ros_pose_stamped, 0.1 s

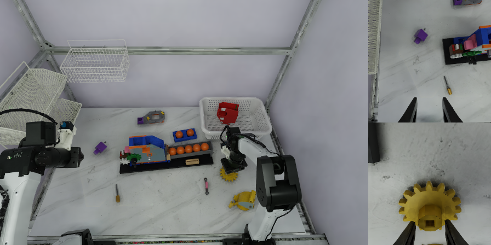R 306 -277 35, -1 0 -100, 27 -96 0, 38. L 251 325 269, 52 0 -85, 0 -100 1, 31. Camera -120 -41 891, 65 -2 -76, -2 -100 1
right_pose: {position: {x: 0.3064, y: -0.2767, z: 0.0348}, orientation: {x: 0.991, y: 0.134, z: -0.007, w: 0.000}}
right_gripper: {position: 0.0381}
left_pose: {position: {x: 0.2510, y: 0.3255, z: 0.2689}, orientation: {x: 0.962, y: 0.002, z: 0.272, w: 0.003}}
left_gripper: {position: 0.0308}

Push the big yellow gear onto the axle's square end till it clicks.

right_pose: {position: {x: 0.3110, y: -0.2768, z: 0.0303}, orientation: {x: 0.990, y: 0.138, z: 0.003, w: 0.002}}
right_gripper: {position: 0.0392}
left_pose: {position: {x: 0.2511, y: 0.3256, z: 0.2690}, orientation: {x: 0.962, y: 0.002, z: 0.272, w: 0.002}}
left_gripper: {position: 0.0305}
